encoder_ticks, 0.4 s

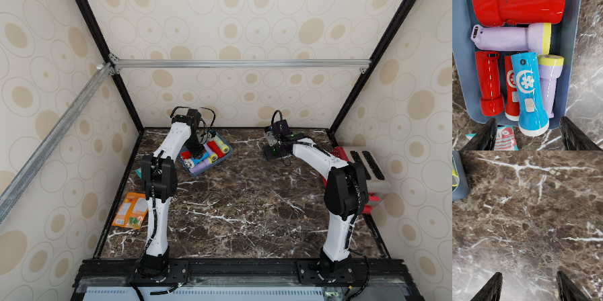R joints 19 114 94 -40 1 0, 470 -145 123, 46 15 -88, 32 -95 1, 57. L joints -11 131 124 -71 1 43, 483 206 117, 20 -6 -98, -80 -58 -13, 63. Camera -124 68 879, 63 -1 -78, 0 -100 1
2260,3347,3112,1589,2062,2052,57,1923,3539,3454,1242,2058,2539,63

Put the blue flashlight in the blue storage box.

2260,3347,3113,1589,2062,2052,58,1921,3436,3337,1248,2056,2536,64
